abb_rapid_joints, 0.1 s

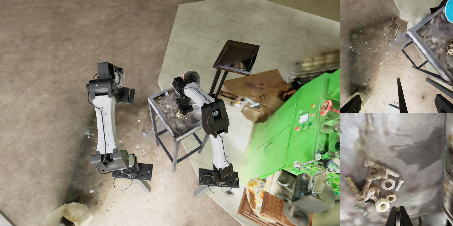R joints 30 125 104 -73 0 96, 348 -27 57, -7 -3 -100, -91 -41 8, 6. L joints 13 76 97 -85 7 12, 268 271 302, 47 -2 -88, -1 -100 1, 95. Camera -191 20 988, 50 3 -87, 8 -100 1
T_ROB_R: MoveAbsJ [29.8,125.2,103.9,-73.3,-0.3,95.7], vmax, fine, tool0;
T_ROB_R: g_MoveTo 6.4;
T_ROB_L: MoveAbsJ [13.5,75.8,97.1,-84.6,7.2,11.9], vmax, fine, tool0;
T_ROB_L: g_MoveTo 94.6;

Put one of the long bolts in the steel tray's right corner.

T_ROB_R: MoveAbsJ [24.7,120.7,97.6,-70.4,-0.2,87.3], vmax, fine, tool0;
T_ROB_R: g_MoveTo 2.1;
